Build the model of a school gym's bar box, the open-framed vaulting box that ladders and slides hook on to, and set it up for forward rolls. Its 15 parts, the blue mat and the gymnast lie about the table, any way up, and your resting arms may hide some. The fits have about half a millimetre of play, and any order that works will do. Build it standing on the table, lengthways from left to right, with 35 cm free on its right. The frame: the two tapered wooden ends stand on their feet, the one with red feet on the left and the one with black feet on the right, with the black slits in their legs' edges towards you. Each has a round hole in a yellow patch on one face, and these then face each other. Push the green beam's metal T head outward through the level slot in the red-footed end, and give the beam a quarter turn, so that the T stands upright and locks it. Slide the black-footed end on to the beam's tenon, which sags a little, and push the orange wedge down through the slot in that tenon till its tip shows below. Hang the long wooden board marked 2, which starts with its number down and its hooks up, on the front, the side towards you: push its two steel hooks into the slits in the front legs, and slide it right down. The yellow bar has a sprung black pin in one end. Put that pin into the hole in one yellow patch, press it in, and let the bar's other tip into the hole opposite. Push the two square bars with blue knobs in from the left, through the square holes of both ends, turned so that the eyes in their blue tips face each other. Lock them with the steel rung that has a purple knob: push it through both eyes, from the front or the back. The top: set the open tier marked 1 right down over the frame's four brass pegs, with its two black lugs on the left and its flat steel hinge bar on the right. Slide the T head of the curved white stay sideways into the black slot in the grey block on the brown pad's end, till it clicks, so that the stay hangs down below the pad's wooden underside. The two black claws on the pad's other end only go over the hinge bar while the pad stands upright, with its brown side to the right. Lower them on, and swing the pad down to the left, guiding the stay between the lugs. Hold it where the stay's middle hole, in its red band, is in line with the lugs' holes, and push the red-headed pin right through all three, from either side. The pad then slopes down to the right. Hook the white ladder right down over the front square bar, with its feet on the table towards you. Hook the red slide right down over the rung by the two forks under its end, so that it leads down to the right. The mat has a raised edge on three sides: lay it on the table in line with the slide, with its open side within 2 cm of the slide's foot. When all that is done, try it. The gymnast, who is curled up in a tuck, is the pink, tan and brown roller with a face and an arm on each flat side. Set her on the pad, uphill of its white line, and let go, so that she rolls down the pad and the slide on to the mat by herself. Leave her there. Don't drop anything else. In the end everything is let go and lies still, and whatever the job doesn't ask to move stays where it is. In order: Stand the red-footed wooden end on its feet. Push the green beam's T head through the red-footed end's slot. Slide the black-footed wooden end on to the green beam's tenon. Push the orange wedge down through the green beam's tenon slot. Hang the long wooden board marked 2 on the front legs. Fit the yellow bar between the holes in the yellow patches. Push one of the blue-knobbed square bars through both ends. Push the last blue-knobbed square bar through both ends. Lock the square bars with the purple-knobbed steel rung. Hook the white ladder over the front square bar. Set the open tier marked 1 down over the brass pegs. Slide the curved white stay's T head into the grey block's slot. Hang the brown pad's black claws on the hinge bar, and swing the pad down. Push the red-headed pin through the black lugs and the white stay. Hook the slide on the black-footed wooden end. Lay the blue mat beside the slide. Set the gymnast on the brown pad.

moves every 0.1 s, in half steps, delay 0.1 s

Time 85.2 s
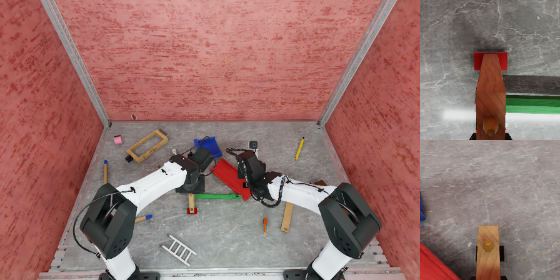C550 R543692380507559581600495495016 L486698353498597526600501503016

R489458441519496513490
R491466447517496513490
R497476452515498511490
R495478448515496511490
R493482448511494511490
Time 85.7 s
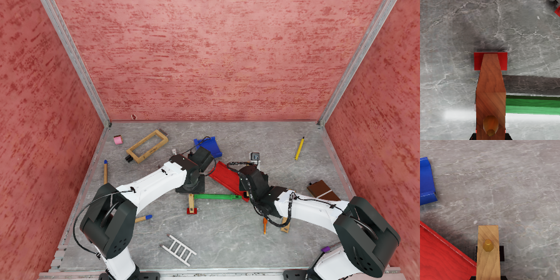C550 R543691369502555584600497499016 L485698353498597526600501502016

R491488451509492511490
R488492459506492508490 L504500502500494496490
R488498461502492506490 L502500502500494496490
R488500461500492506490 L502502504500492496490
R488502459500490506490 L502502504500492496490
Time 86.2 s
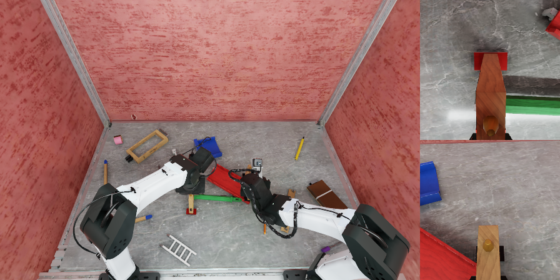C550 R543690365501550586600498500016 L486698352498597526600503499016

R490504457500490506490 L502502504502490494490
R488508457498488506490 L502502506502490494490
R488508457498488506490 L502502506502488494490
R486508461496488506490 L502502508502488494490
R486506465496488504490 L501502510502486494490
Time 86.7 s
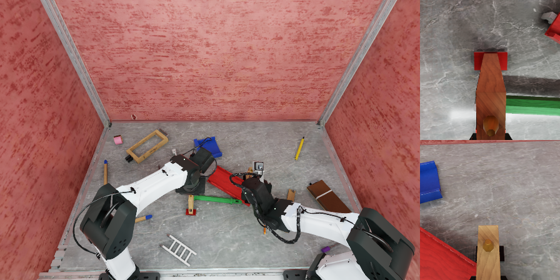C550 R544690362501549587600499500016 L486697352497597525600503497016

R486506469496490504490 L501502510502486492490
R486506471496490504490 L501502510502486492490
R486506471496490504490 L499502510502486494490
R486508471496488504490 L501502510502486492490
R486508471496488504490 L501502510502486492490
R486506471496488506490 L501502510502486492490
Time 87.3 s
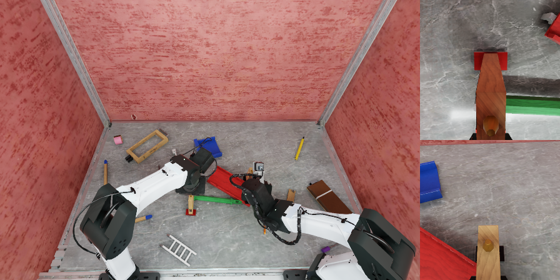C550 R544690361501548587600499500016 L486697351497597525600504497016

R486506471496488504490 L501502510502486492490
R486506471496488504490 L499502510502486494490
R484510467496490504490 L500500508502488492490
R482512465494490504490 L498500506502492492490
R482514461494492504490 L498498504500496492490
R484518461494494504490 L496498502500498492490
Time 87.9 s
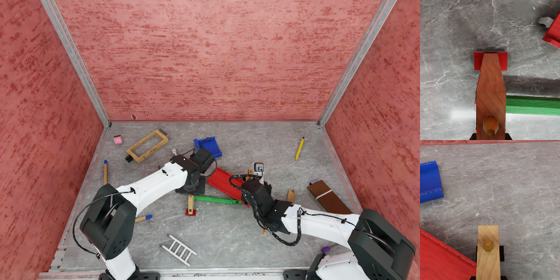C550 R543690361500548588600499500016 L486697351498597525600504496016

R486520461494494502490 L496498504500496492490
R492520462494496502490 L496498506502494492490
R496524464494498500490 L498498506502492492490
R496526462492498500490 L498498506502492492490
R494528462492498498490 L498498508502490492490
